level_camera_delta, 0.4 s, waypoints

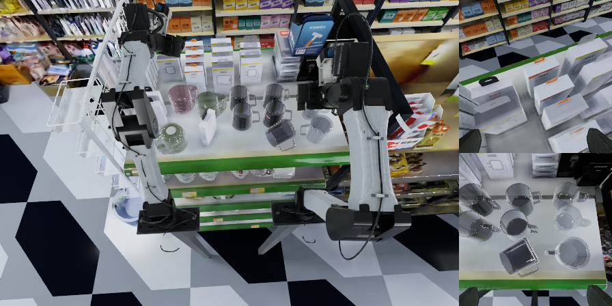R 239 531 461, -4 77 64, 100 1 6, 92. L -220 576 759, 26 58 77, 94 2 -33, 91. Camera 827, -1 88 47, 100 1 0

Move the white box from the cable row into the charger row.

R500500500500500500501 L448542568501452497501
